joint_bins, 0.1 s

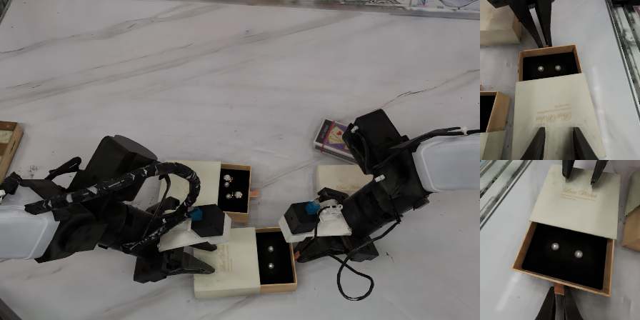R joints 29 101 46 -29 -44 -81, 187 -64 26, -27 64 -72, 92 39 -1, 10. L joints -34 74 22 -3 37 44, 158 75 50, 4 -75 -66, -100 -2 -3, 30. Camera -111 9 707, 55 4 -83, 8 -100 1

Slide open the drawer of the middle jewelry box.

128 128 128 128 128 128 22 128 127 129 126 128 128 83
